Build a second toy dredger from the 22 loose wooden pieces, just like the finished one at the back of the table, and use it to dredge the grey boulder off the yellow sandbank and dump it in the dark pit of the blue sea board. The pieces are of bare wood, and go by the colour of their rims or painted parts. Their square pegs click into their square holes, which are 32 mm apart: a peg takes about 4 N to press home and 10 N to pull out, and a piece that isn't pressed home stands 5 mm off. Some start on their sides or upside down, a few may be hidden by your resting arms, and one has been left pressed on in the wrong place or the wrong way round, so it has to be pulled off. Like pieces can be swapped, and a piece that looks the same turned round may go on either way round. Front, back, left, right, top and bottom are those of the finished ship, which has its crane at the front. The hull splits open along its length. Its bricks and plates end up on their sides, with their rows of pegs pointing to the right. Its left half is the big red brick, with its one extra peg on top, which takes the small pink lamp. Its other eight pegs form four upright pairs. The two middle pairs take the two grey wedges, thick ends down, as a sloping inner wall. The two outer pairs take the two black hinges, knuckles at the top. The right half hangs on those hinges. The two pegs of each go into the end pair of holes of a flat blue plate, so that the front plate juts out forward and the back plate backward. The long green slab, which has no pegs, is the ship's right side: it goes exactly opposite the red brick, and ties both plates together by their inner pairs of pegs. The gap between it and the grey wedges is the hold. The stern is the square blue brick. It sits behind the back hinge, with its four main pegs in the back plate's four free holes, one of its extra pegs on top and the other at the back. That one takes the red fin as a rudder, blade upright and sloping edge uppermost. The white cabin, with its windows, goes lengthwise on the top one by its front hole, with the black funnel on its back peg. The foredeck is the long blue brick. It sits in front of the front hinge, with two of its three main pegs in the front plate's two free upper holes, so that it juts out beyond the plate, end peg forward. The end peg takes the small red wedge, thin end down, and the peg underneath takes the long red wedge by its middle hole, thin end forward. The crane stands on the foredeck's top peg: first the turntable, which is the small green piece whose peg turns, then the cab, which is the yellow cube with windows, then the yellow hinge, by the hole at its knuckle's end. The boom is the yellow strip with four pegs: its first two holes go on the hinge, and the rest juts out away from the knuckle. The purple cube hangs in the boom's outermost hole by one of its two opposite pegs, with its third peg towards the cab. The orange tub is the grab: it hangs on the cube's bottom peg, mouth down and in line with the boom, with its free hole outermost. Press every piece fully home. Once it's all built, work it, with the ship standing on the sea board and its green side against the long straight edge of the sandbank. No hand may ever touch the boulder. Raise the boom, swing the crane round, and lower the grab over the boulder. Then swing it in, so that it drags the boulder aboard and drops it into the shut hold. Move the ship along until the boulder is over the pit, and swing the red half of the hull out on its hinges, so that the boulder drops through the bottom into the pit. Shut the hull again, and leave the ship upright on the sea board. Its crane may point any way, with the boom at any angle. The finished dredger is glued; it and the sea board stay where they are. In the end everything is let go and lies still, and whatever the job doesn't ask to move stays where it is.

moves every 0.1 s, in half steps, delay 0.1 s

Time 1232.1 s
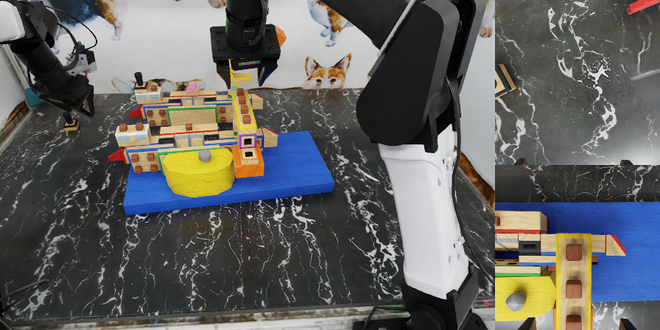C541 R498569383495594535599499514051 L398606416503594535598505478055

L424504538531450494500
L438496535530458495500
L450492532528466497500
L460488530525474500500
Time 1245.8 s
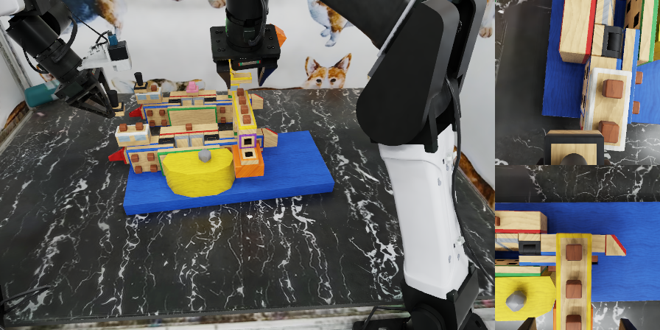C541 R498569383495594535599499514051 L433589390549587505519495402031

L524482476508512489490
L522482474507512490490
L524482473508512489490
L524480476505510489490
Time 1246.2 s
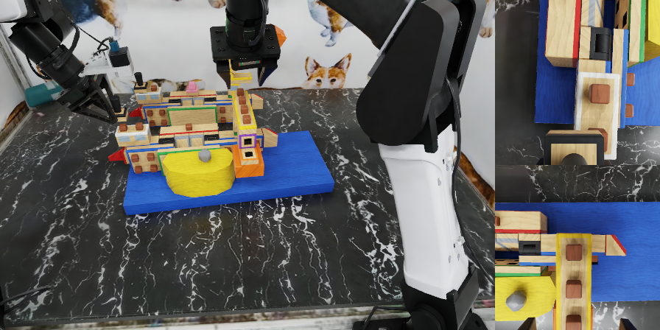C541 R498569383495594535599499514051 L434590388550587504515496401031

L521478478505508489490
L518474484506506491490
L517474483504504490490
L515474481503504491490
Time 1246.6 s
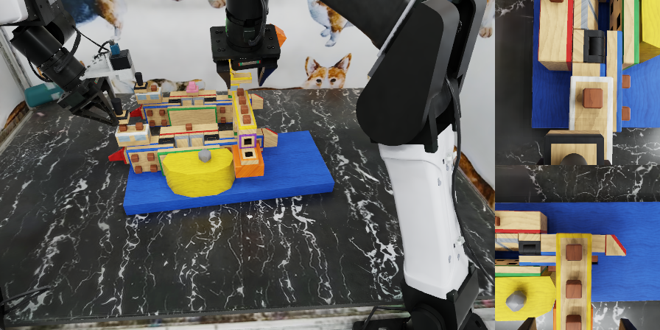C541 R498569383495594535599499514051 L435590388551586504513497401031

L515474481503504491490
L515474481503504491490
L515476481503502491490
L515474481503502491490
L512478484501502493490
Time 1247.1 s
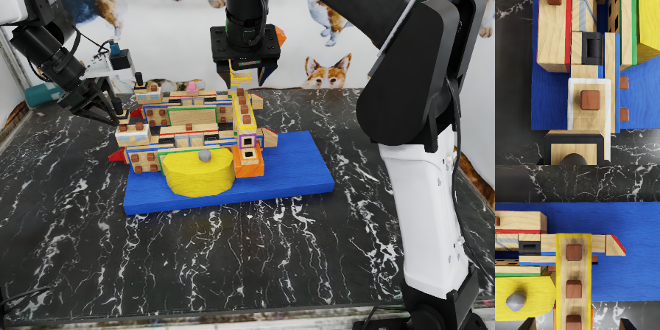C541 R498569383495594535599499514051 L435589387552586505513498401031

L510482487501502493490
L508486489
L508486489
L508486489
L508486489
L508486489
